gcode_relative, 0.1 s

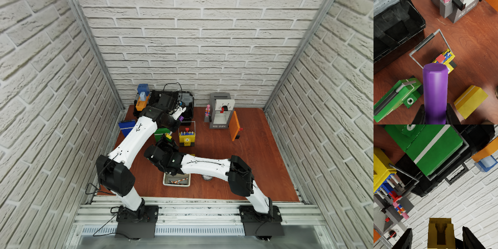R 317 162 215, 96 3 -29, 18 74 65, 56. L 380 119 255, 46 -32 -83, -63 -78 -5, 20. Camera -117 68 885, 62 0 -78, 0 -100 1

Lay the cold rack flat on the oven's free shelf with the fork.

T1 G91 G1 X-7.7 Y-8.9 Z-0.2 A2.7 B1.8 C0.0 S55.8
T2 G91 G1 X0.0 Y0.0 Z0.0 A0.0 B0.0 C0.0 S0.0
